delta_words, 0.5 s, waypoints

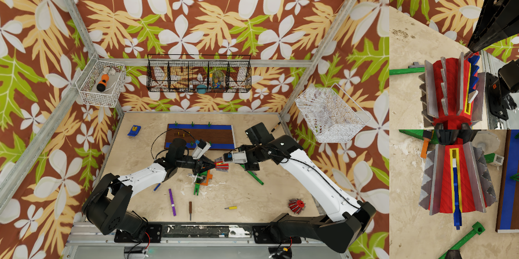R 192 653 348, -37 90 23, -7 -28 96, 0. L 86 685 352, 97 25 1, 13 -46 -88, 16. Camera 874, 1 78 63, 100 -1 0

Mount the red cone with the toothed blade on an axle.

R right 10 down 44 near 36 tipnear 3 cw 5 tipleft 15 open 44 L left 4 down 7 near 2 tipnear 1 tipleft 1 close 16
